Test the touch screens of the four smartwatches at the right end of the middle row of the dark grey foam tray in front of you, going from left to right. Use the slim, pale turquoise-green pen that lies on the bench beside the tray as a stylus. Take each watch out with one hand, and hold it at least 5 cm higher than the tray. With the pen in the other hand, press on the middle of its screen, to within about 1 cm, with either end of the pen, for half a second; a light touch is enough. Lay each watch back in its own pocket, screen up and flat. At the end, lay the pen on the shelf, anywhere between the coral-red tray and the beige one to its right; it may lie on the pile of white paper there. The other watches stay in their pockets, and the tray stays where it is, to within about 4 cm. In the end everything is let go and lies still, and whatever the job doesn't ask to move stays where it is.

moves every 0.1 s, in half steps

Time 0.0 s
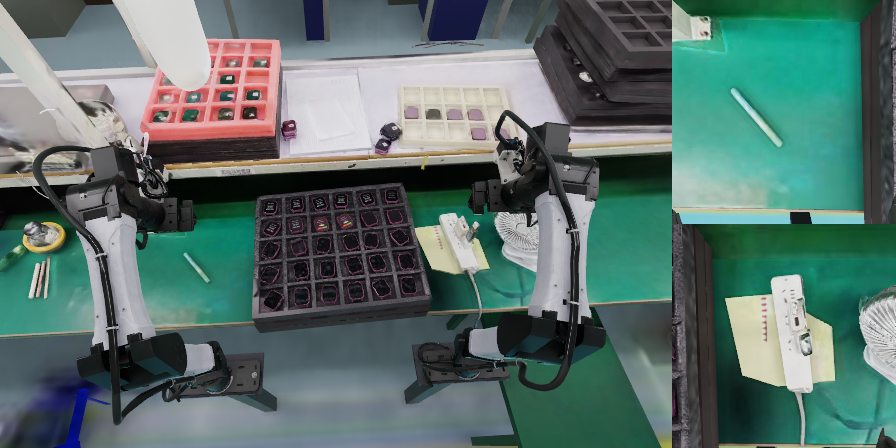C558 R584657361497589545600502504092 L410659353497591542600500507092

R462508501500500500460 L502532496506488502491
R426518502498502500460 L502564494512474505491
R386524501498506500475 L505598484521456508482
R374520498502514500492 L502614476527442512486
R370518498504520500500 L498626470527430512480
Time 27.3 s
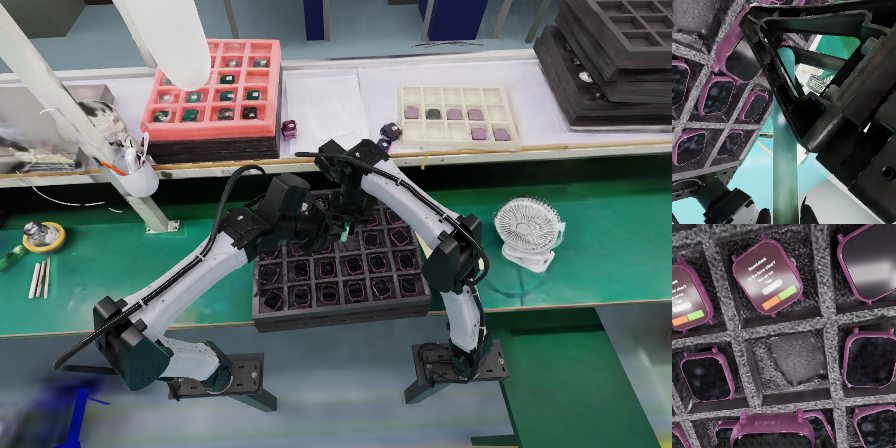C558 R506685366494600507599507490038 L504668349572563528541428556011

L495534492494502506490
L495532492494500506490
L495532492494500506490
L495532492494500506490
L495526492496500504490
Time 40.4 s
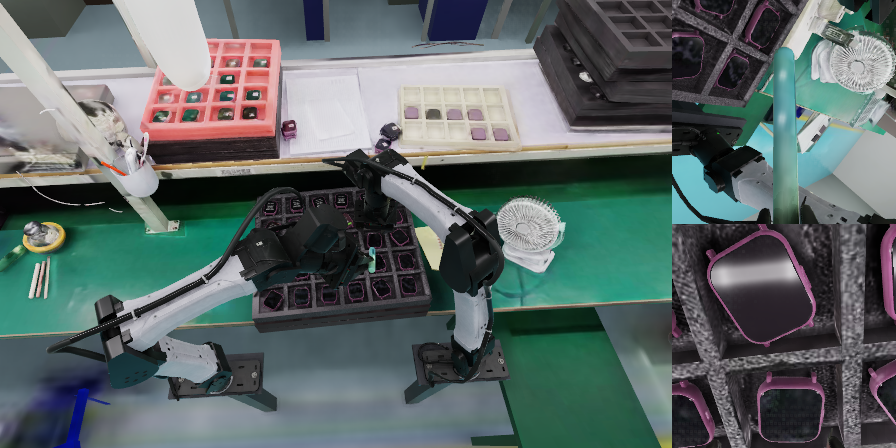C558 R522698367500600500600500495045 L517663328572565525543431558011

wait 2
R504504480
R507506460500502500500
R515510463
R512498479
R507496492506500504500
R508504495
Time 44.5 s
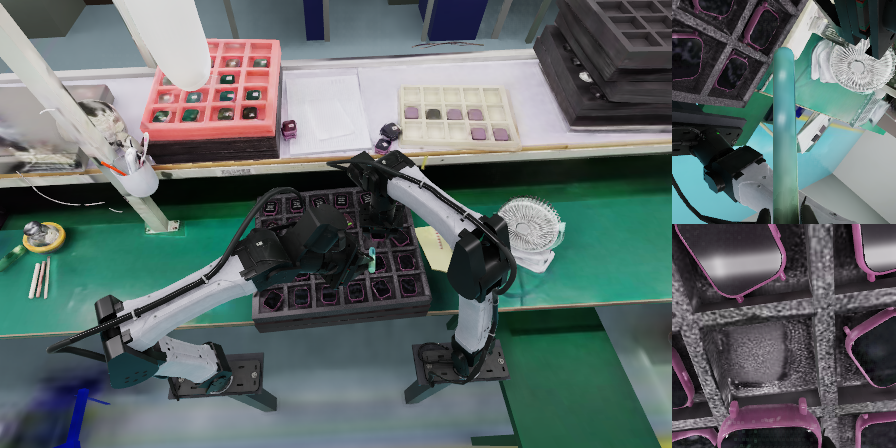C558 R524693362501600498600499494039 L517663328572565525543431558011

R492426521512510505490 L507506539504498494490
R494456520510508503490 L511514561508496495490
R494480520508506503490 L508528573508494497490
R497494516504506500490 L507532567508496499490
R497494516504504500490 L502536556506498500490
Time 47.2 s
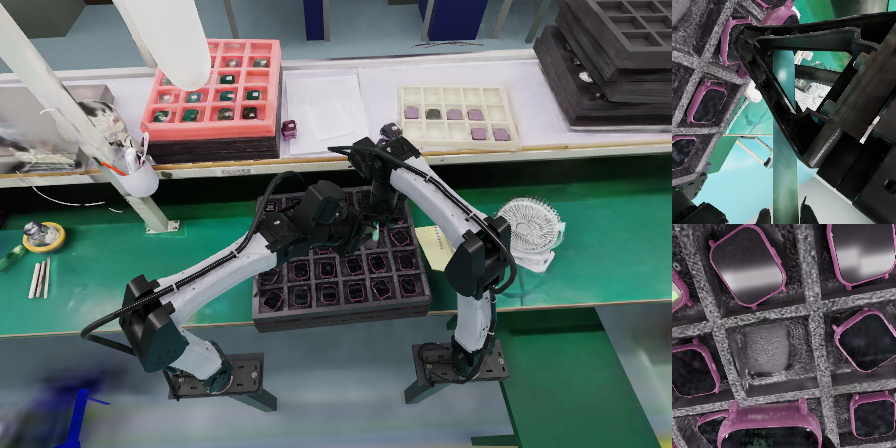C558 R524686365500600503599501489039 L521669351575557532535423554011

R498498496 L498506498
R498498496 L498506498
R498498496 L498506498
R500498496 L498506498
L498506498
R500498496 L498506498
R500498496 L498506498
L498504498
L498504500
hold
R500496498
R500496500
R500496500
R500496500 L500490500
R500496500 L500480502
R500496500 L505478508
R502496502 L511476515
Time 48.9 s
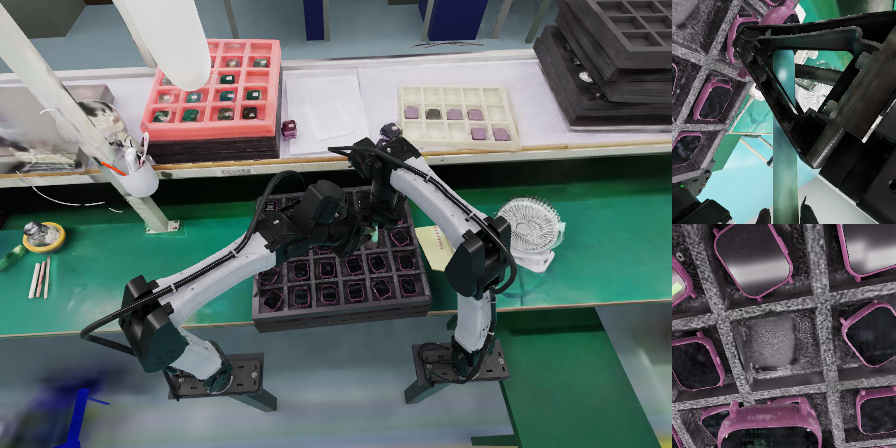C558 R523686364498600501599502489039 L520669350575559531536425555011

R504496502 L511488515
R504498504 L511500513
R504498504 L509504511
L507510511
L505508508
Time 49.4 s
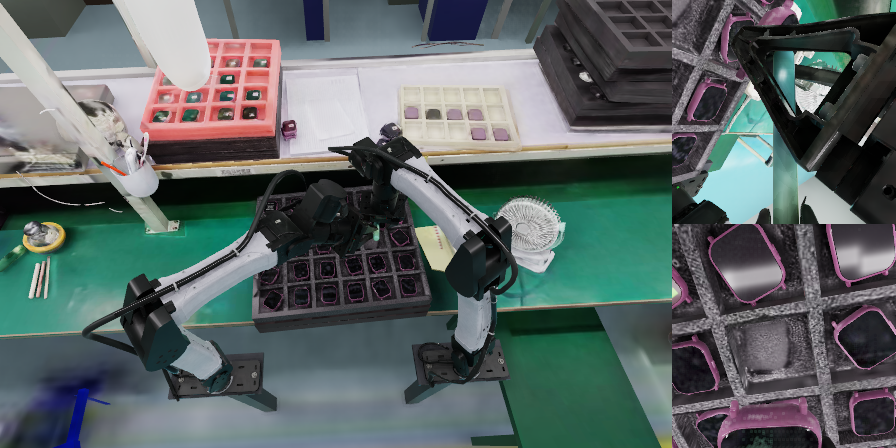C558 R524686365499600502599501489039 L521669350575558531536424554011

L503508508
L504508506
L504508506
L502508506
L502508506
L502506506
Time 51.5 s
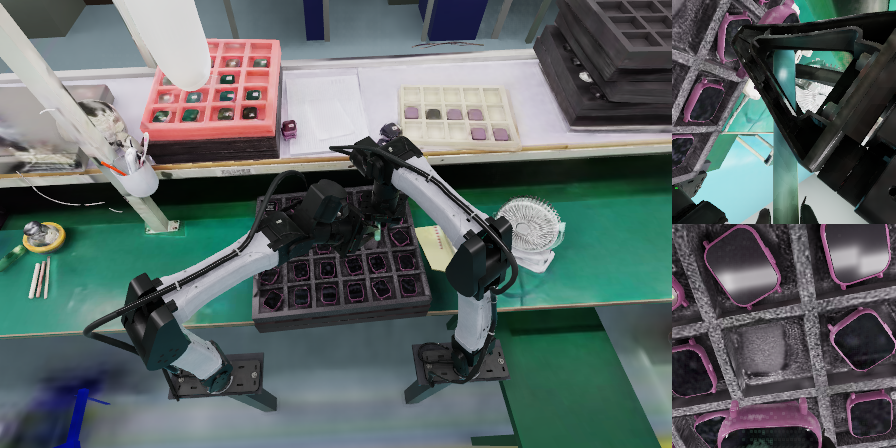C558 R524686365499600502599501489039 L522669350575558531536424554011

R496522496506490498490 L479456412
R504544500512480495490 L475452378
R522566502519474487490 L479454374501500492490
R533580494517470481490 L482442398503500486490
R535576493512478479490 L484440447505496484490
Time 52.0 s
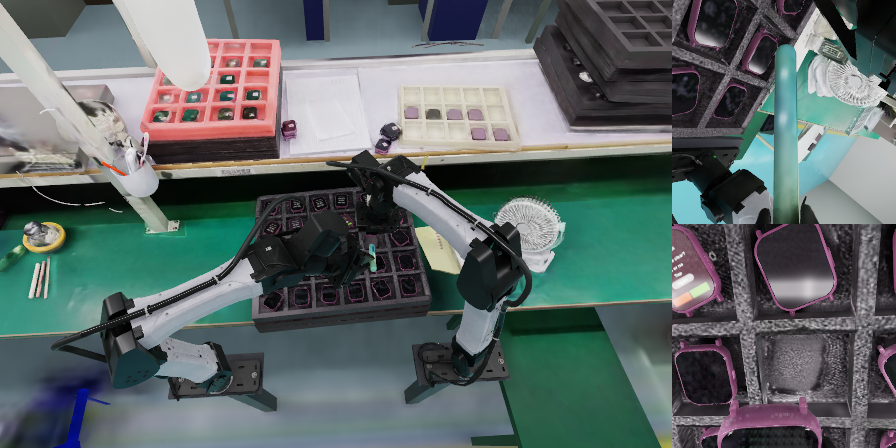C558 R520693364492599510600508503039 L518669332572563530541428556011

R537564495506486478490 L488448469505496486490
R534544503504494480490 L493452481505498486490
R532530504503498482490 L494454479505500488490
R530524504503500484490 L496452480505502486490
R530524504501500486490 L496452480505502486490
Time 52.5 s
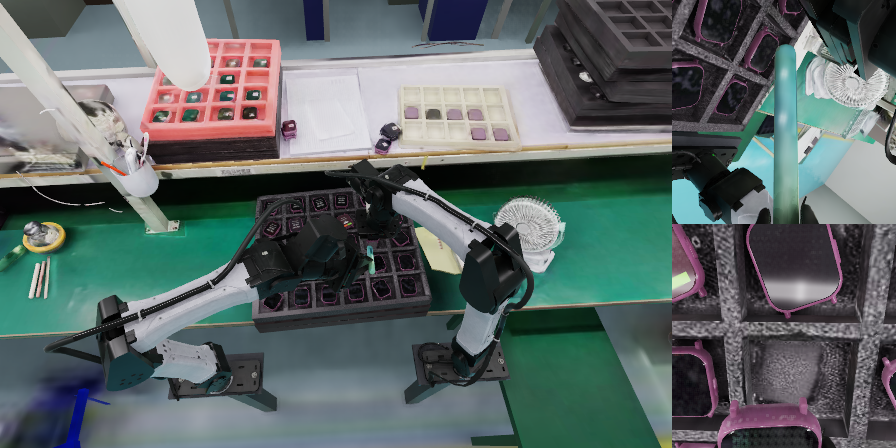C558 R521697363493599511600506507039 L517669331571563531539428557011

R528524504501500486490 L497456484505502486490
R528524504501502486490 L499470490505502490490
R526520506503502488490 L502486496
R520514506503502490490 L502496498
R512506503500502494490
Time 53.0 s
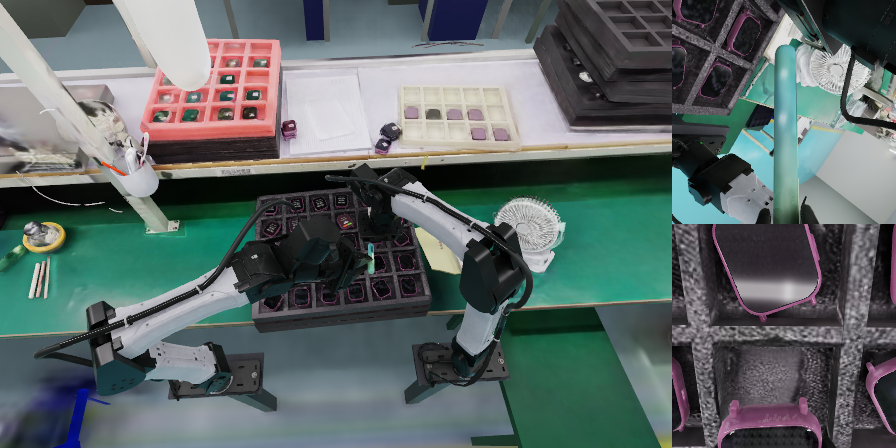C558 R524699363499599512600500508039 L517663329575558532536424555011

R506502502
hold
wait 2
R500510500
R498518502500500502490
R498526500
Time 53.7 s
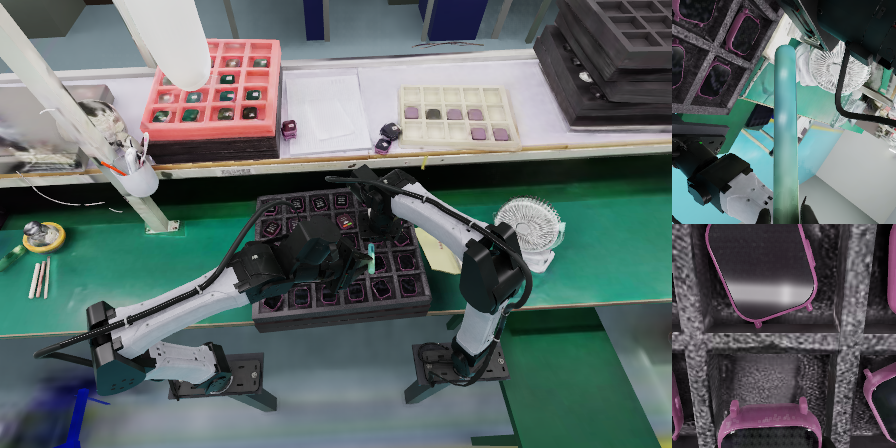C558 R524701363499599513600500508039 L517663329575558532535424555011

R500526500
R500528498
R500530500
R500526498
R500520498
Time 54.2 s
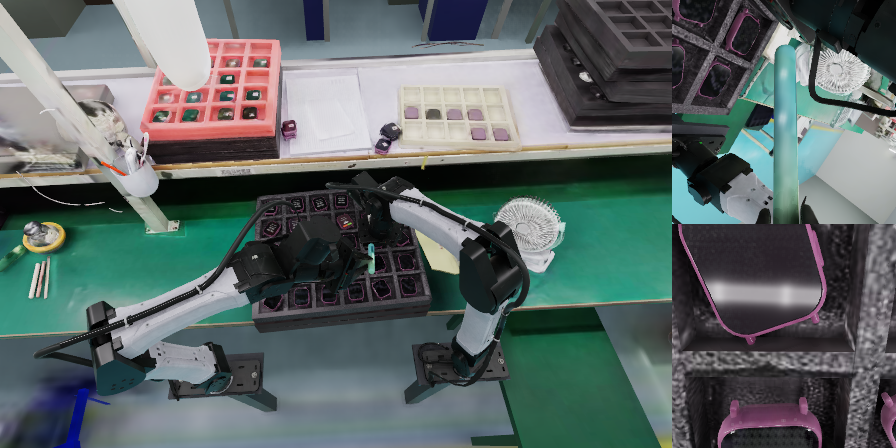C558 R524706363499599513600500508038 L517663329575558532535424555011

R498512500498500500505
R498508502
R498506502498500500514
R498506502498500500507
R496500504 L522500502498502504490
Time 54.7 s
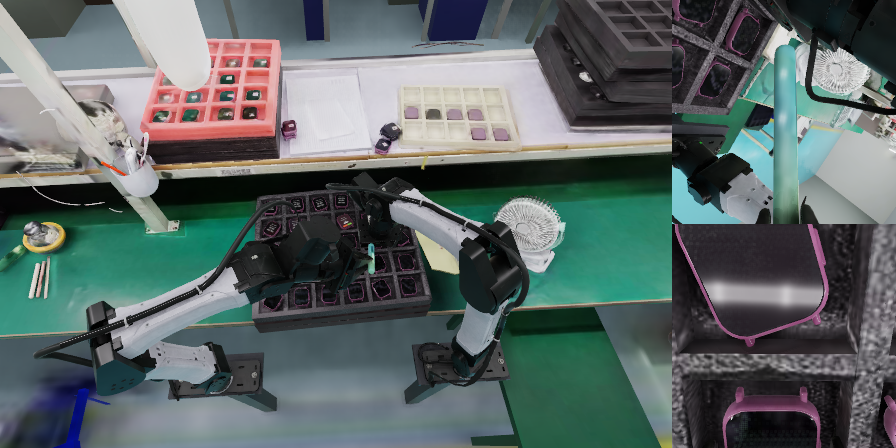C558 R524706363499599513600500508047 L517663329575558532536424555011

R496492506 L544500503494504506490
R496466506 L570496507491504507490
R493442510 L584492508489504507490
R515448515498478502500 L580488506490504505490
R539468519492456499500 L572486505490504505490
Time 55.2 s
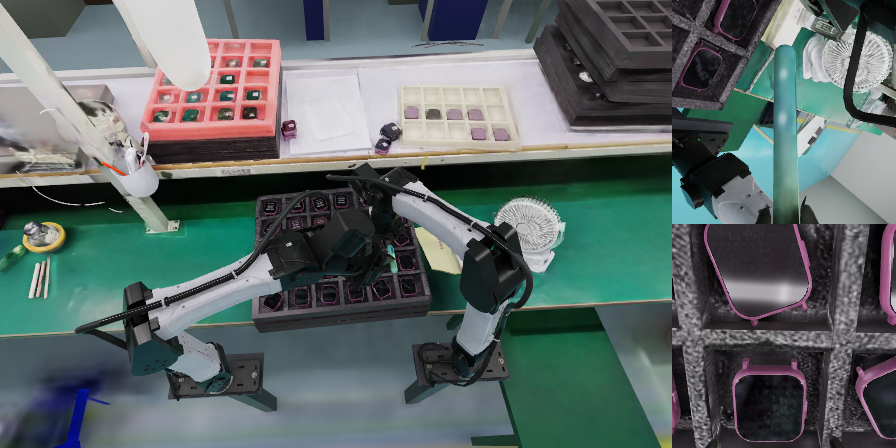C558 R526699364500599511599498512046 L529664329571565526543430557011

R561486517486436497500 L548488506492502501490
R563490517486424499500 L530488502
R549494514486426501500 L514490499
R539496511488432501500 L512490499
R515498509492450503500 L512490499
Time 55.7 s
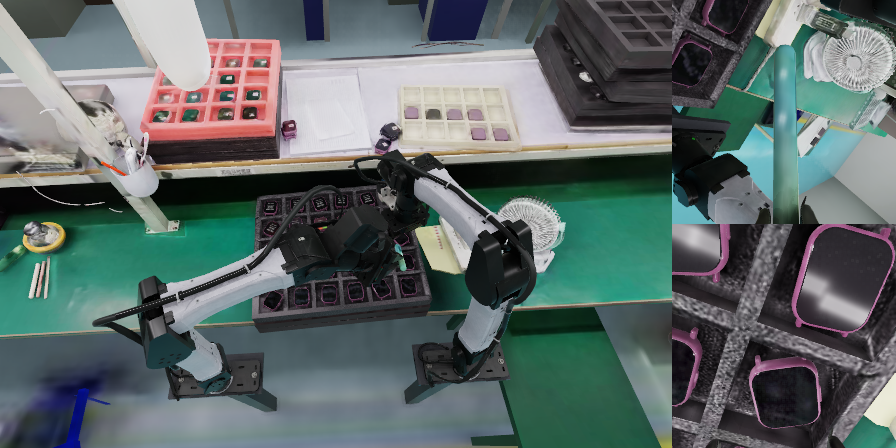C558 R540697366502600503588497547046 L533664330571566526543431557011

R500502506494468504500 L512490499
R490502503496482504500 L510494499
R490502503496492504500 L506500498
R490502503496496506500 L504502498
R490502503498498506500
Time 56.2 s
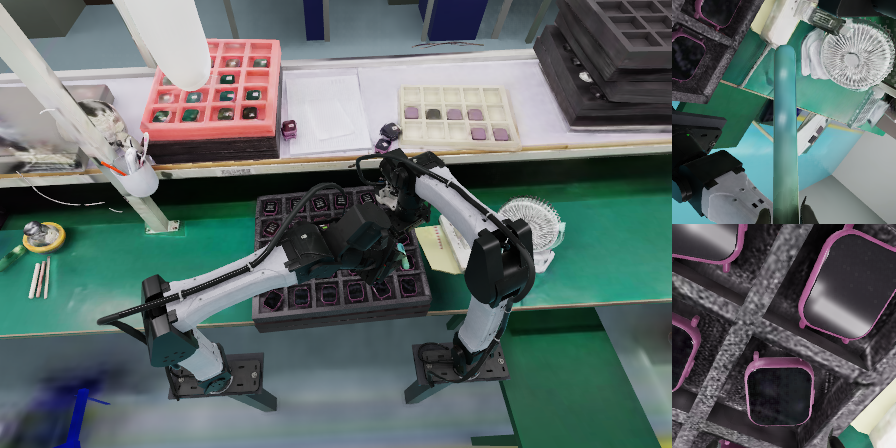C558 R541697366502600502583498556046 L534663330571565525543431558011

R492502503
R496502502
hold
hold
hold
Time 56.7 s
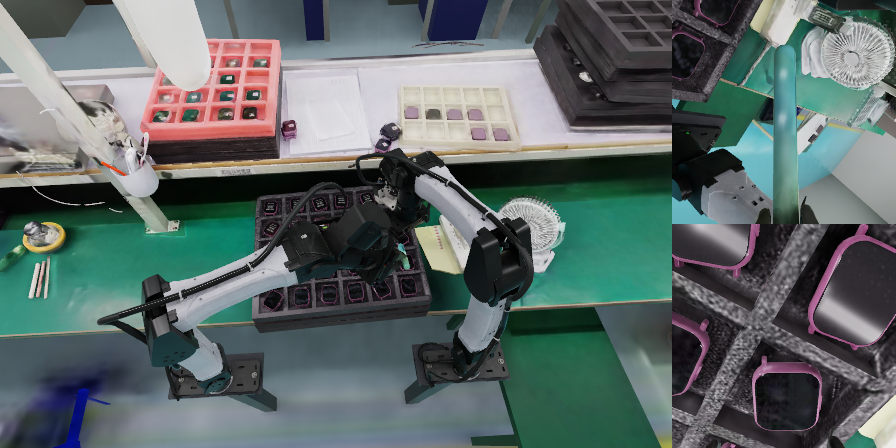C558 R540698366500600500583500556046 L534663330572565524543431558011

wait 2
R504512500
R510526503
R510536501
R509542491
R505536490
R503532490
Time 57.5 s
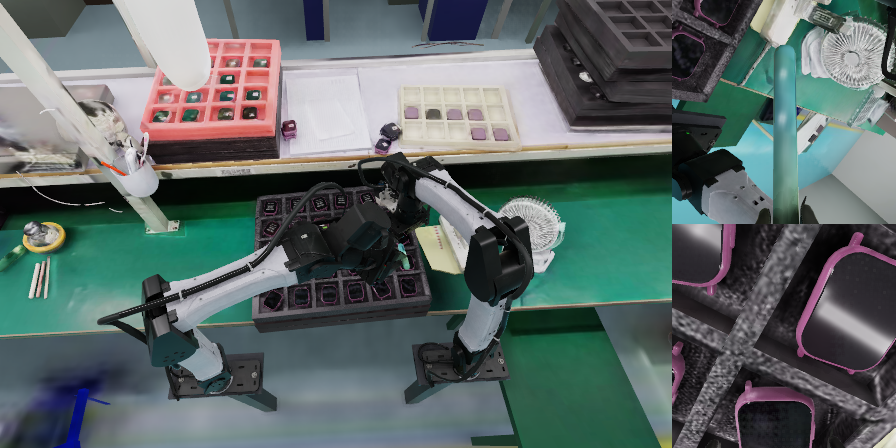C558 R540702367499600502583500556046 L534663330572565524543431558011

R503530490496502498500
R505530488496504498500
R503524492496508498500
R502518494496510498500
R500514496496508498500
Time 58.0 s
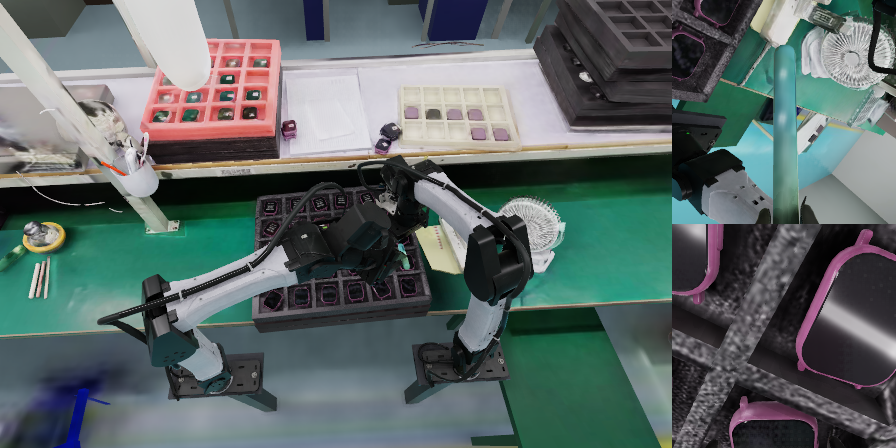C558 R540705367499600501584500554046 L534663330572565524543431558011

R500512496496506498500
R500510496
R500506496
R500504496
R500504496
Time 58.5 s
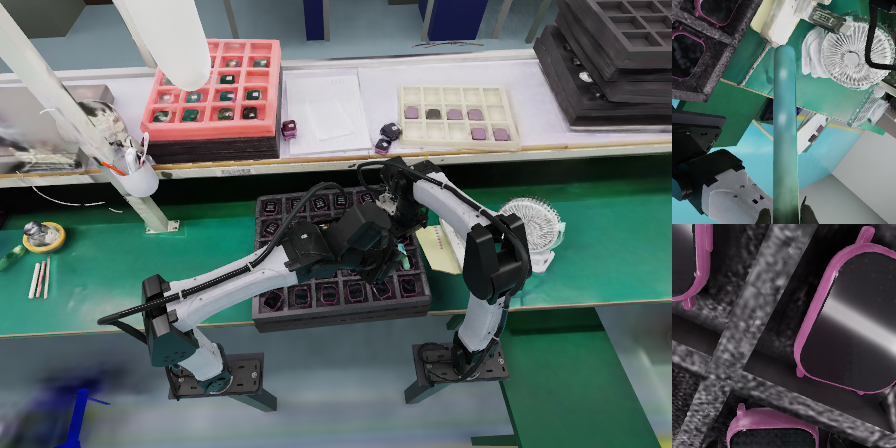C558 R540706367500600500585500553046 L534663330572565524543431558011

R500504496
R500504496
R500504496
R502504496
R502504496
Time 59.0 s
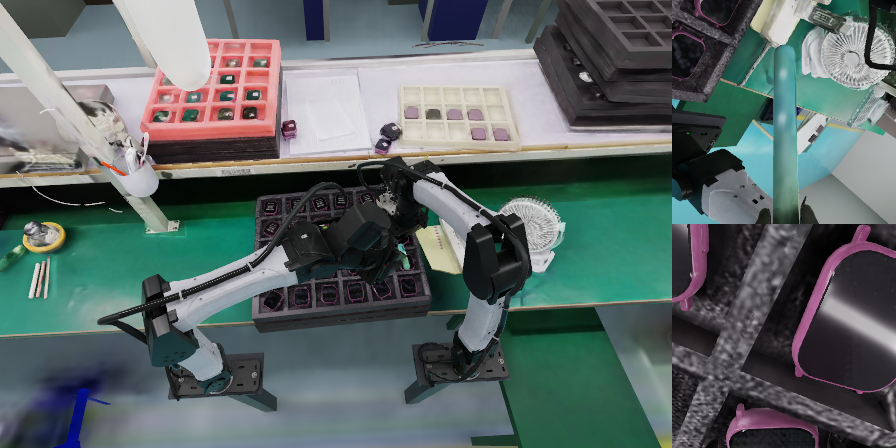C558 R540706367500600500586500552046 L534663330572565524543431558011

R502504496
hold
hold
hold
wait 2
R500500500502500500483
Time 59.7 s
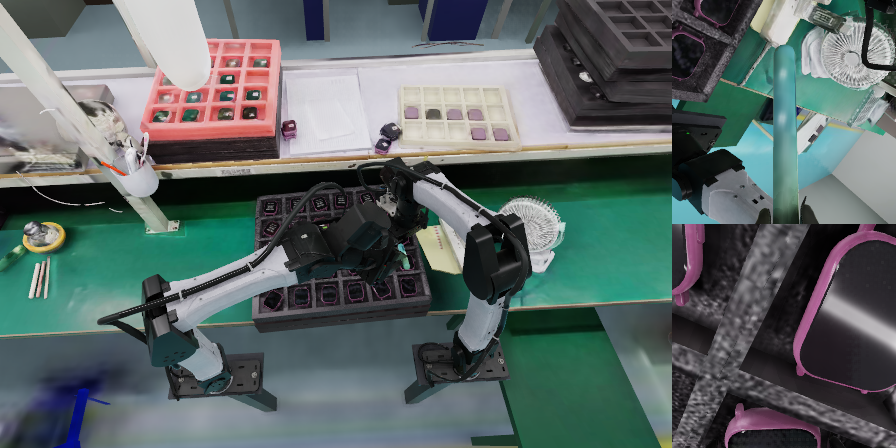C558 R541706367500600499586500552046 L534663330572565524543431558011

R500500500502500500483
R500498502502500502491
R500498502502500502491
R500498500500500502491
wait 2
R498490504
R496482506
R496466506
R495448510
R495432510504528502490
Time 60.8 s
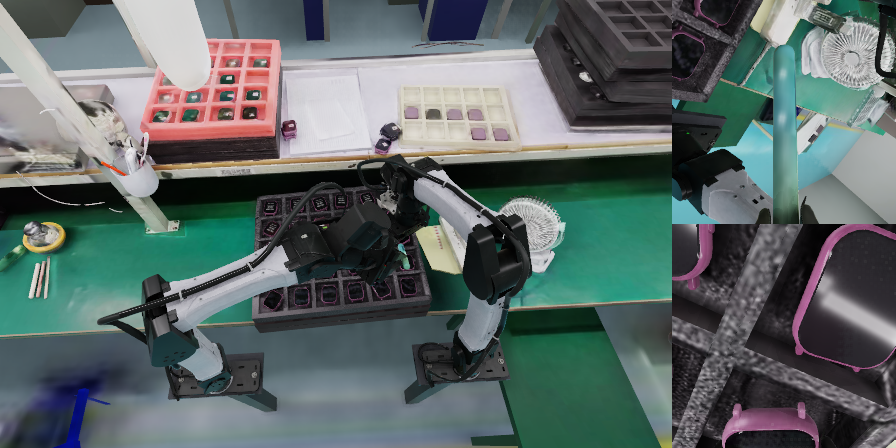C558 R541702366501600498586500551039 L534663330572565524543431558011

R495426508504556502490
R496424506504580502490
R496422506506592502490
R496430506506588502490 L502504520502500496490
R498438504504580502490 L507508539506498494490
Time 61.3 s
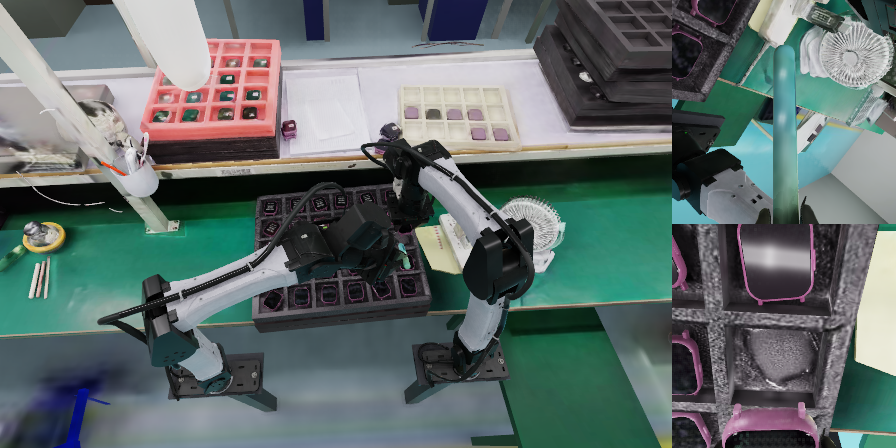C558 R541690366501600498600500509039 L535662331573564525542430558011

R498458506504556502490 L512514559509498493490
R497474508504534502490 L508528573508498495490
R498484506502518502490 L507536569508500497490
R498486504502510502490 L504540556506502498490
R498486504 L498540530
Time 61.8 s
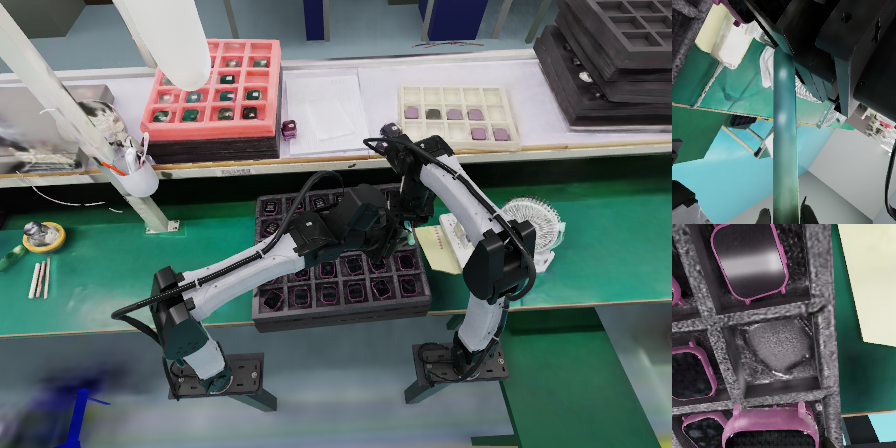C558 R541687366500600499600500491039 L538662344577556531533423555011

R498486504 L495536514500504506490
R498488504 L494530504500504506490
R498494502 L494528504500504506490
L494526504502504506490
L494526504
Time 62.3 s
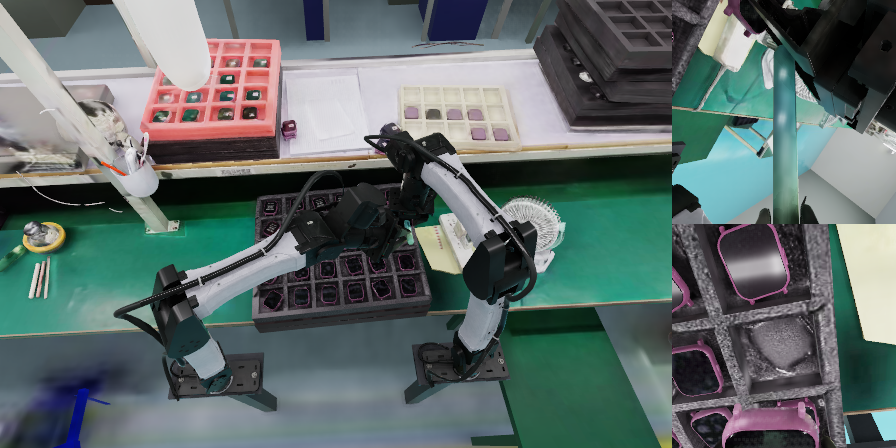C558 R541685367499600501599501489039 L538663345577556530534424555011

L494524504
L496516502
L498506502
hold
hold
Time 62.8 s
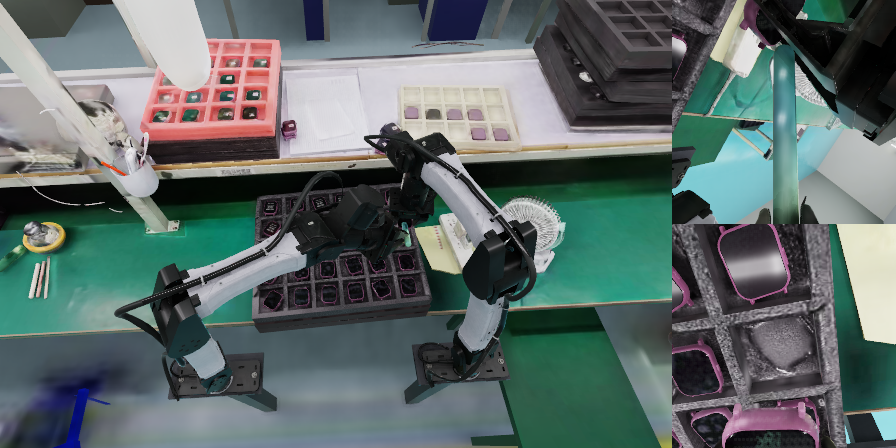C558 R541686367499600500599501489039 L537666345576558530537424554011

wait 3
L503508516
L504514532
L505522537
L506522529
L507514513
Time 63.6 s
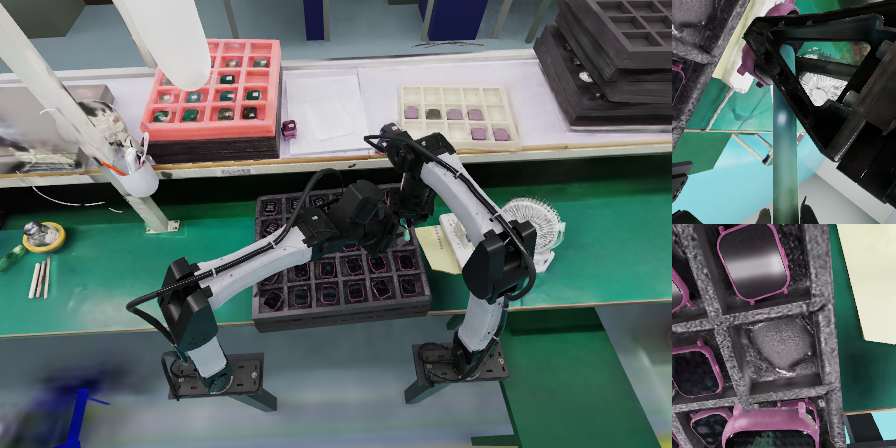C558 R541686367499600500599501489039 L538670351576558530536424555011

L504518504
L500518498
L498514498
L498512496
R498496500 L498512496
L498512498
L498512496
L498510498
L498510498
L498510498
L498510498
L498510498
L498510498
L498508498
L498508498
L498508498
L498508498
L498508500
L498508500
L498508500
L500506500
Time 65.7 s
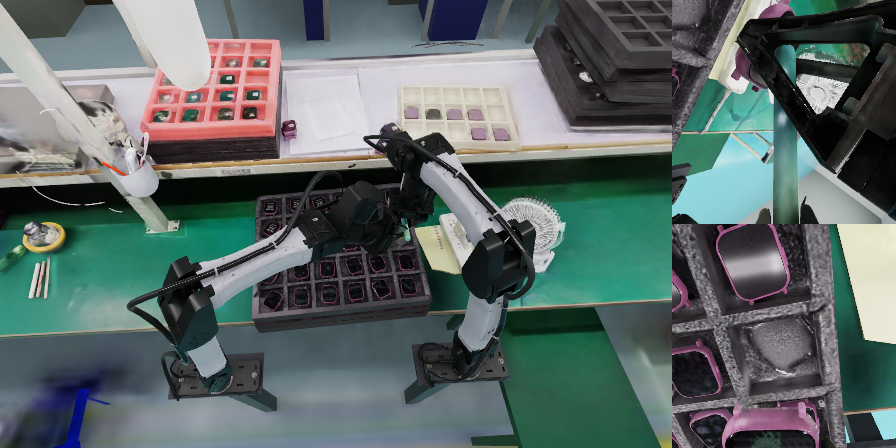C558 R541686367500600500599500489039 L538671351577556530535423553011

L500506500
L500506500
L500504500
L500504500
L500504500
L500504500
L500504500
L500504500
L500504500
L500504500
L496480472
L490456445
R502520500500490498490 L475444402
R510542507504480494490 L466436365
R516566505505472490490 L444426389515506507490
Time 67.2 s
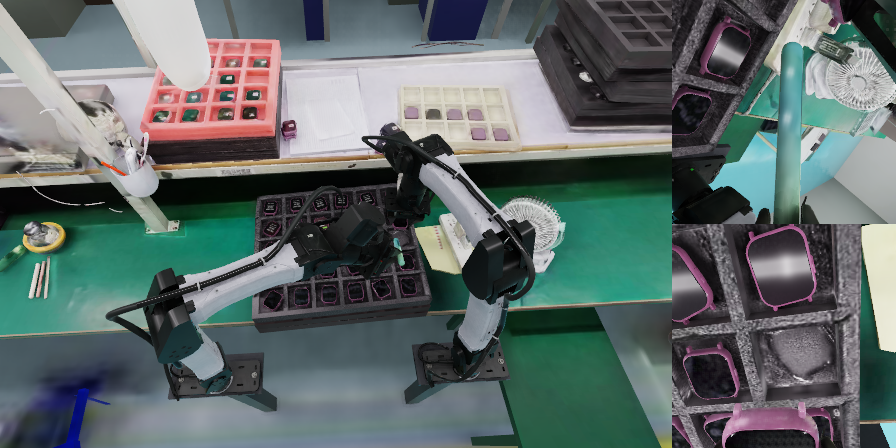C558 R538688368495600502600505494039 L533675334570567524546432557012

R521584486497466488490 L428394446539512513490
R519576481493474489490 L406364519563518519490
R518564479493482491490 L402348551578528524490
R515542481493490491490 L408340581586534527490
R515530481493494491490 L408346595588538531490
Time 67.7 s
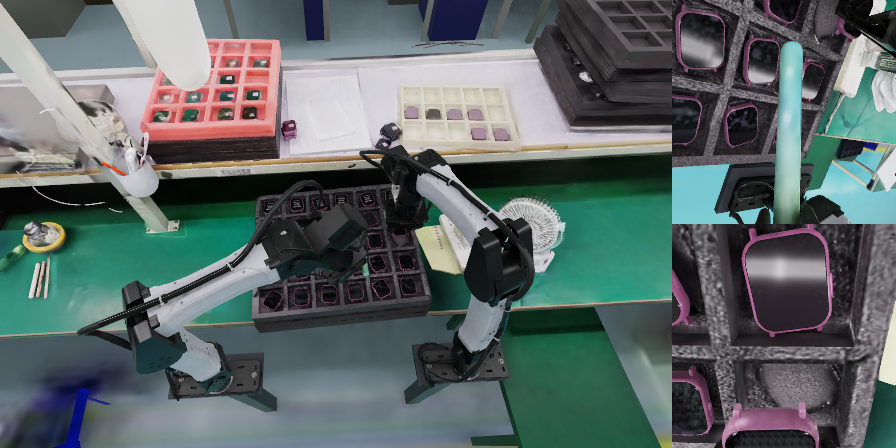C558 R539697368497600502600503506039 L512670334549582531574442536012

R515524483494496494490 L415354620588540535490
R515524483494498494490 L419362636587542539490
R515524483494498494490 L432374651585542543490
R513518489494498494490 L438390654582542550490
R508510495 L446398656580540552490
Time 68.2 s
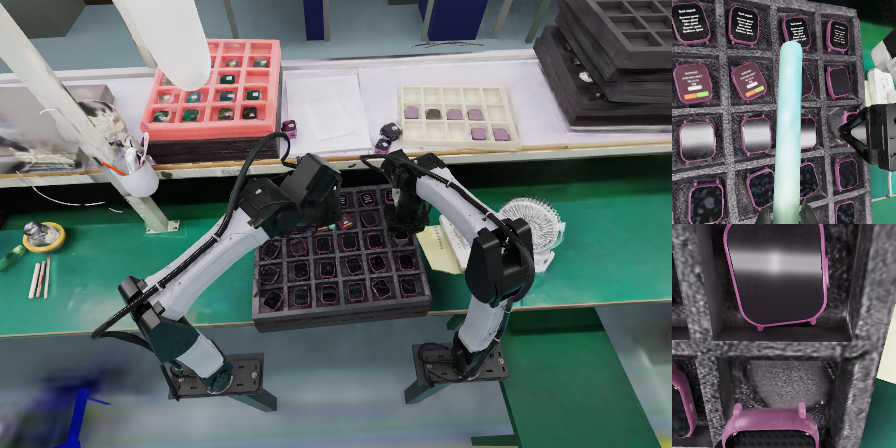C558 R540699366499600500600501508039 L497661361533579551592462499012

R504506496 L450394659580538550490
R504506496 L461394664577534544490
R502504498 L468396662573530538490
L479406647564524531490
L484412627558520526490
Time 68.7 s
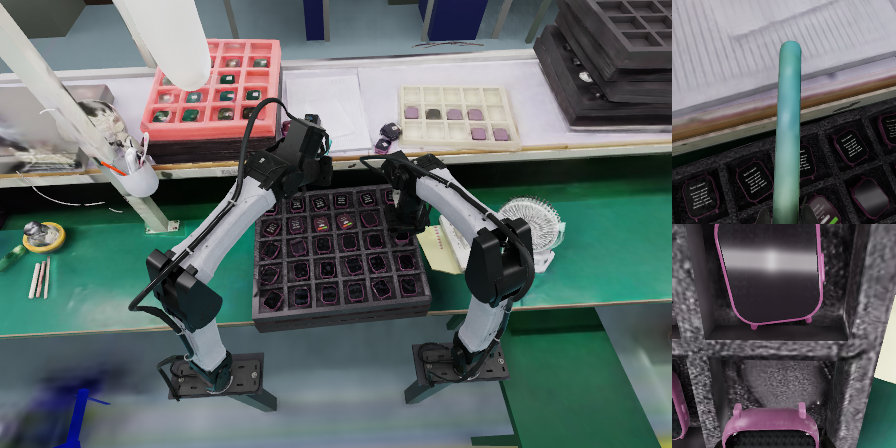C558 R541699366500600499600500508039 L491660391525569568596488476012

L494414606547514516490
L497416592538510507490
L502418584532506500490
L508420581531506494490
L511422569527506494490
